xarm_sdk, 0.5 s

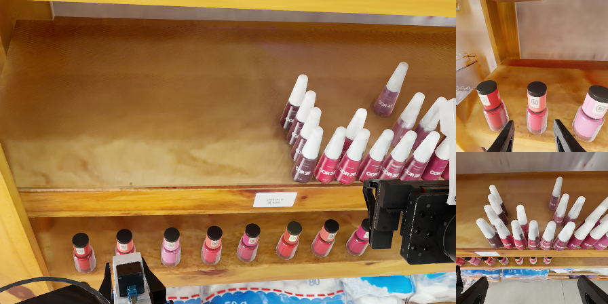R 276 -270 307, 84 2 -53, 1 -100 -1, 95. L 328 31 48, 98 17 -11, 17 -99 -2, 43. Camera 0 -7 704, 63 -15 -77, -10 -99 11
right.set_servo_cartesian([276.3, -270.0, 306.7, -178.7, -57.7, -0.3])
right.set_gripper_position(850)
left.set_servo_cartesian([328.3, 30.6, 47.5, -170.1, -83.7, -0.3])
left.set_gripper_position(384)

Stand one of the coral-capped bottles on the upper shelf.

left.set_servo_cartesian([343.5, 29.5, 56.6, -168.7, -83.5, -1.6])
left.set_gripper_position(382)
